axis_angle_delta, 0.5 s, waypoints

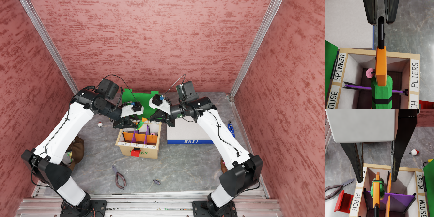R 291 -18 328, 3 89 -46, 100 0 5, 3. L 292 62 292, 4 -68 -73, -100 0 -6, 37. Camera -117 -56 892, 63 0 -77, 0 -100 1

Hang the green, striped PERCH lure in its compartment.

right position: 0.0 1.4 -1.2; rotation: -0.91 0.20 -0.36 16.4; gripper: 0.0
left position: -7.5 5.5 2.5; rotation: 0.32 -0.91 -0.24 43.2; gripper: 3.8
